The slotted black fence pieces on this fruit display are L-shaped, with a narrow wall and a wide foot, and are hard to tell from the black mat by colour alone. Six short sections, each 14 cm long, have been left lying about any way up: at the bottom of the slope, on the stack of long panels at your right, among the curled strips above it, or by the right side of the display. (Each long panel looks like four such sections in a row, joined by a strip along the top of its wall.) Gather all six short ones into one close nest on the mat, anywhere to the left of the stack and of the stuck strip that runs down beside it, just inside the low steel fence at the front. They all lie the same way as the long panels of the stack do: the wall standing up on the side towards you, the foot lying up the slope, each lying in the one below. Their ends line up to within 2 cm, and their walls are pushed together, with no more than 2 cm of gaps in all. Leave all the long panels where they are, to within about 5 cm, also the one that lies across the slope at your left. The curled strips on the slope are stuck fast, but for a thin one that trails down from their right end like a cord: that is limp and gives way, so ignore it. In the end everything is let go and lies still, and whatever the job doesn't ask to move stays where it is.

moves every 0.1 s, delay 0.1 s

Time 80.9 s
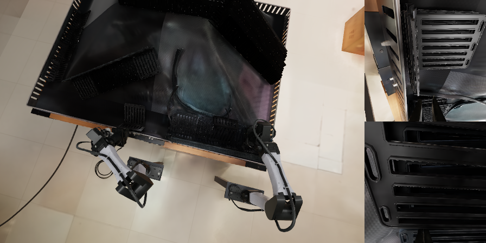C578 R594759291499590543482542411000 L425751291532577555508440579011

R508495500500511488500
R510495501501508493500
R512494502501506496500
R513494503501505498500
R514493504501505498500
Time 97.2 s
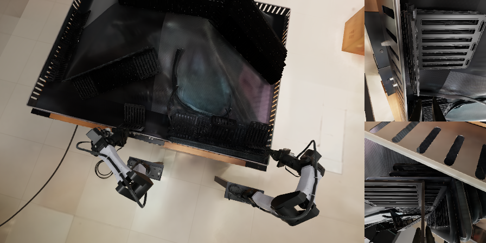C578 R621754263448571547481545412004 L425751291532577555508440579011

R497507497497499501497
R497506497497499501497
R497506497497499501497
R497506497497499502497
R497506498497499502497
R497506498497499502497
R497506498497499502497
R497506498497499502497
R497506498497499502497
R497506498497499502497
R497506498497499502497
R496495496497499502497
R495484494497499502497
R493469497
R496454503503501497497
R489437510508501494497
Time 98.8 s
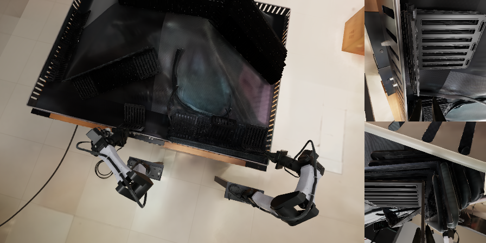C578 R615751258442572538482534408004 L425751291532577555508440579011

R481427514511502494497
R469425518516504495497 L499494498501500501529
R461427520520505498497 L499488497501500501529
R449436523524507501497 L514482505506500501514
R440444525525507504497 L527476514512501503500
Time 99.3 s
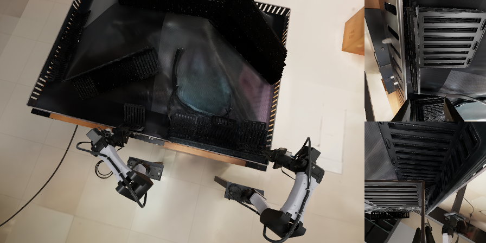C578 R603731263449572548489549414004 L426750290532577555507440580038

R430465520522508509497 L550479520518501502500
R429483518518509512497 L568490518519500497500
R434497517515512511497 L575490507519497493500
R441503521514515509497 L572486497517494491500
R447504525515518505497 L559484492516490492500
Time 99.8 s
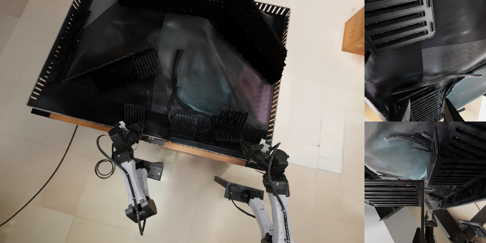C578 R569720273446545571492581442004 L451741297534557575522418552038

R452503530518521502497 L547484493514487493500
R455504534519523500497 L536486495513483496500
R458506537519523498497 L529485498515480498500
R459508539518523496497 L527481495518477500500
R458508540517521495497 L526481491519476502500
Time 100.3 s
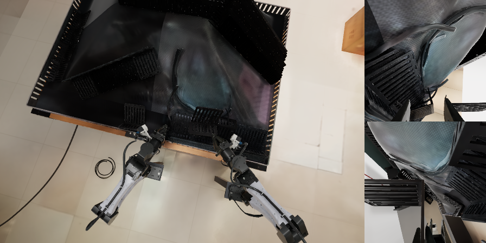C578 R534725284453518586484594471004 L485729289546529584517404524038

R460506539514518494497 L521486484517476504500
R460494540513515496497 L514489478515476504500
R465483537512511499497 L505491497511479503500
R468482533509508500497 L500489519508482500500
R482481524507506501497 L496488521505487499500
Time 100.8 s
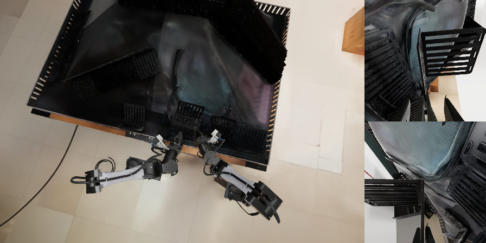C578 R516735294465514593489598481004 L500728283532517593518402512038

R493478517506505502497 L495490512503493501500
R500475513506504503497 L496490505503496500500
R500474513506503503497 L496489504503496500500
R499475512506502503497 L496490504502496500500
R498475512506502503497 L496492504502497501500
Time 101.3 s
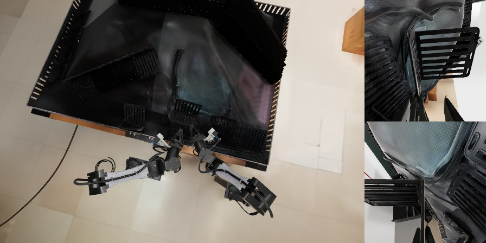C578 R514735296467513593489598482004 L500727286528516595517402511038

R500480510505502502497 L497493503502497500500
R501490507503501501497 L498496501
R502497505 L499497501
R502500504 L500498500
R501499502
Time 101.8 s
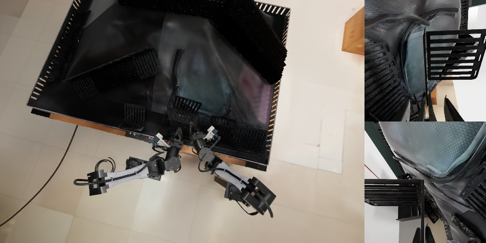C578 R513729298467508594487598487004 L499725287525514596518402510039

hold
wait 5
L504503511501501498500
L506506523502502496500
L508514530501503499500
L511524530500506504500
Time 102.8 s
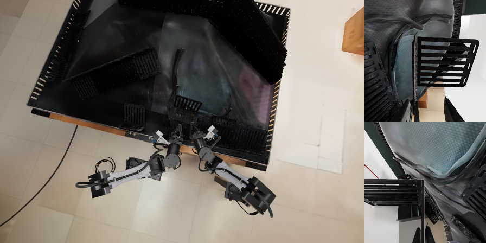C578 R513729299468508594486598488004 L499721294522507597506400506039

L513525527498507506500
L513523524497507507500
R497498497 L510520520497505507500
R495498496 L510511516499505504500
R496498496 L508502507500505501500
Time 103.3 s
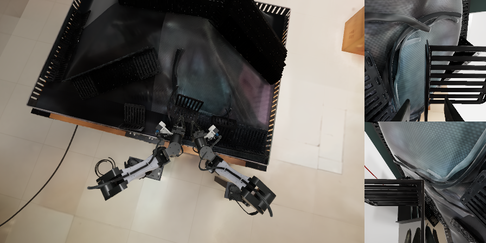C578 R514730300469508595487598487004 L502728305524510597511401507039

R498498498 L505501500499504501500
R499498499 L503501498499503501461
R500498500 L502500498500503500461
R501498500 L503500498500503500486
L503499498
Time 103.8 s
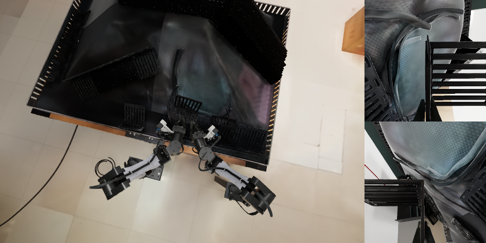C578 R514730299468508595488599488004 L503729305525510596512401507004

L503499498
L503499498
L503499498
L502499498
L502499498
L502499498
L502500498
L502500498
L502500498
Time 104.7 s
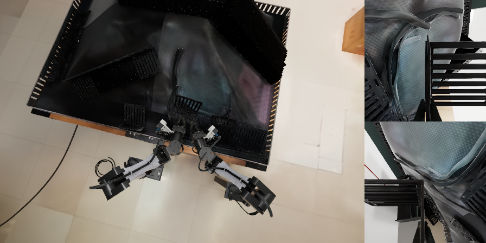C578 R514729299469507595488599488004 L503728305525510596513401507004

L502501498
L502501499
L501502499
R499501499 L501502499
R498501499
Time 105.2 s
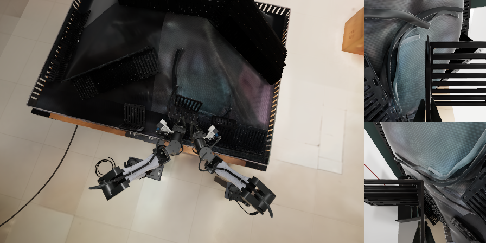C578 R514729299469507595487598488004 L503728305526510596513401507004

hold
hold
R499500499499500500531
R499500500500500500531
R501500501501501498519 L498501501
R503500501502502496500 L494503502500496503497
